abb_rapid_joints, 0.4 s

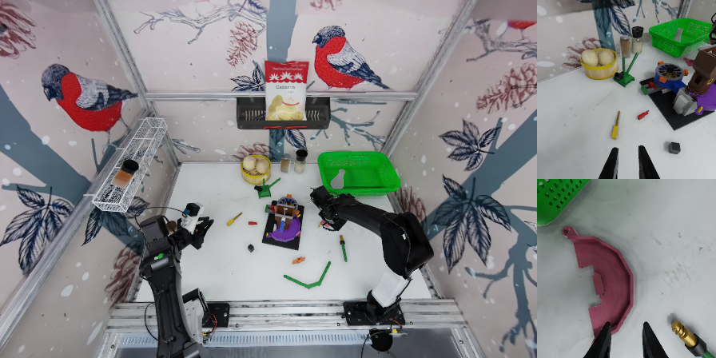R joints 26 102 67 -46 28 74, 345 -227 64, 33 -37 -87, -76 -65 -1, 27. L joints 27 43 38 -35 55 35, 251 276 227, 76 -54 -38, -58 -81 -1, 16. Camera -127 74 901, 65 -1 -76, -1 -100 1
T_ROB_R: MoveAbsJ [25.9,101.9,66.9,-45.9,28.2,73.7], vmax, fine, tool0;
T_ROB_R: g_MoveTo 27.5;
T_ROB_L: MoveAbsJ [26.9,43.5,38.4,-34.6,55.4,35.1], vmax, fine, tool0;
T_ROB_L: g_MoveTo 15.9;

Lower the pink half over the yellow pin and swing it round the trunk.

T_ROB_R: MoveAbsJ [25.6,102.0,66.4,-45.5,28.8,73.4], vmax, fine, tool0;
T_ROB_R: g_MoveTo 26.7;
